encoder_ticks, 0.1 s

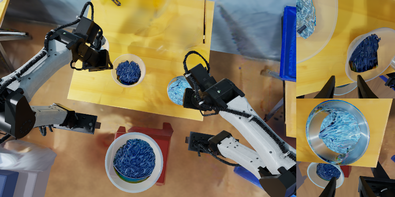R joints 43 70 54 -68 -2 43, 148 -165 113, 6 10 -99, 0 -100 -10, 36. L joints -16 82 55 -54 19 -27, 237 185 88, 4 -35 -94, 16 -92 35, 37. Camera 2 -9 849, 17 1 -98, 16 -99 2
2533,2843,2658,1278,2024,2533,36,1867,2979,2670,1428,2267,1740,37

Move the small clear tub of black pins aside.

2533,2843,2659,1278,2024,2534,37,1843,3005,2638,1494,2265,1716,37
